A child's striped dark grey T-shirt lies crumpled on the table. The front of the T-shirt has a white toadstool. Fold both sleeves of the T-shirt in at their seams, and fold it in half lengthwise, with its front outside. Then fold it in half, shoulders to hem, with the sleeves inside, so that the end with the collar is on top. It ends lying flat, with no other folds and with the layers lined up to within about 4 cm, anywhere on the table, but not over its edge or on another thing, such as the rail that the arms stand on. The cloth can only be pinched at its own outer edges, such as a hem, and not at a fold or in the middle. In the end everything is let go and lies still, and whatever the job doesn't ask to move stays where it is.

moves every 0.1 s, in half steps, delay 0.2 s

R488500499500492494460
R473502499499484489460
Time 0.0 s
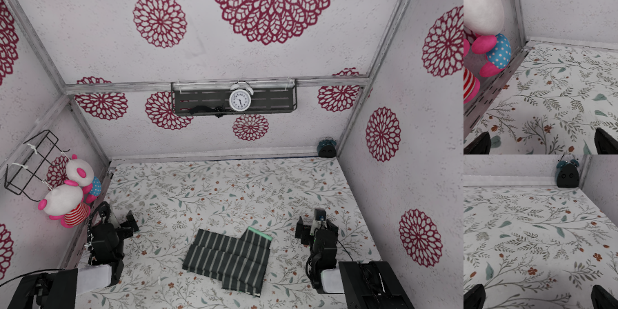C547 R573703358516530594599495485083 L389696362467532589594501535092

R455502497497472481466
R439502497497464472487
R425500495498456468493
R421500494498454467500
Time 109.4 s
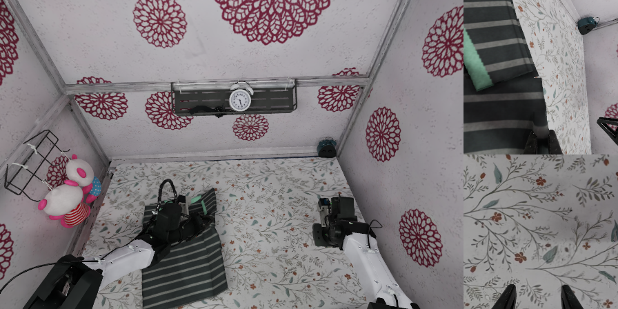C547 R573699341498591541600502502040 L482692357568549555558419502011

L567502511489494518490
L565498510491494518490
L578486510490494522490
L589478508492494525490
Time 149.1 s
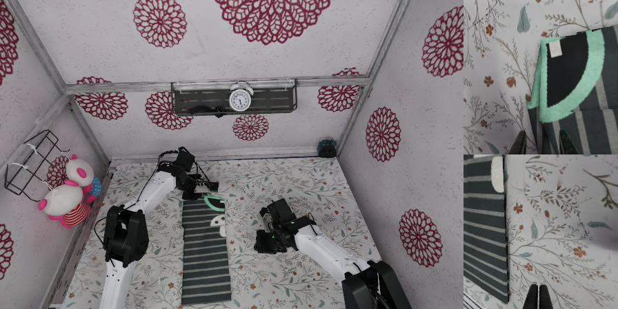C547 R512708329444582508582555512003 L465710392536590525488531406030

R420514451478492536500
R421524455481494532500
R423528462487496528500
R440526468491496520500
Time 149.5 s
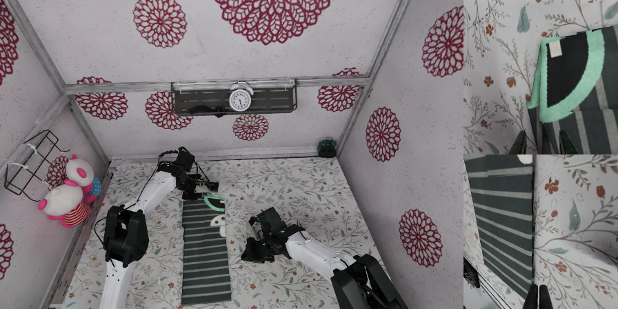C547 R501711323433574499574567508003 L465710392536590525488531406030

R454520478494498515500 L517512504500506500500
R468514490499500512500 L532520506500512500500
R472516489500498508500 L539530508500514502500
R477520484499498506500 L540540498495516503500
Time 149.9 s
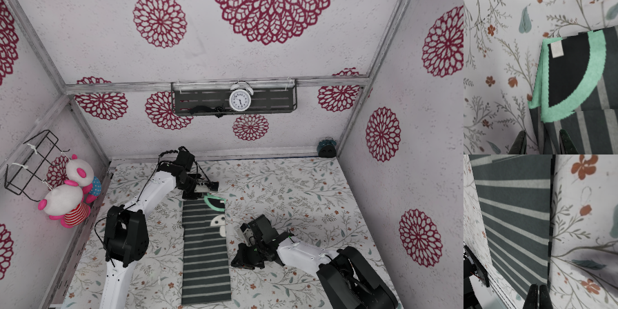C547 R495714322429571498570571506003 L466709394537589527488533406030

R484518483 L534540490493516502500
R487516484 L525534490495514503500
R491514485 L517524492496510501500
R492518483 L514522495496508499500
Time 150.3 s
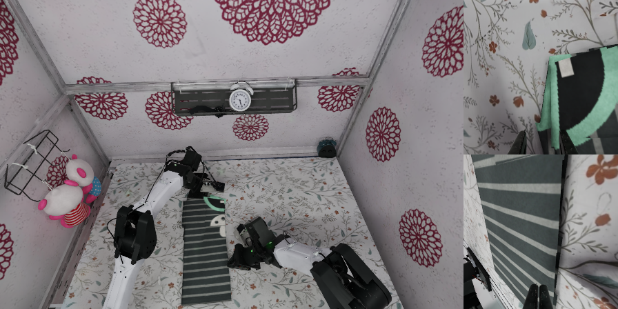C547 R492716321428569498569572506003 L471713395537590524482533407030

R492520483 L512526495496506499500
R492522482 L512532493496506499500
R492522483 L512536493496506499500
R494518484 L512532493496506499500
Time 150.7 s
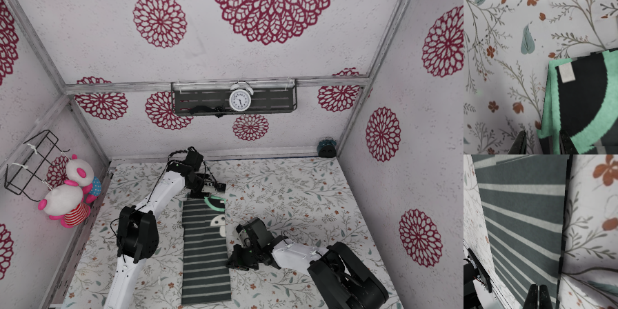C547 R491717321427569497569573506003 L472714395537590524481533407030

R498514485 L512530493496506499500
R500512485 L510528492496504499500
R502512486 L510522494
R502512484 L510520494
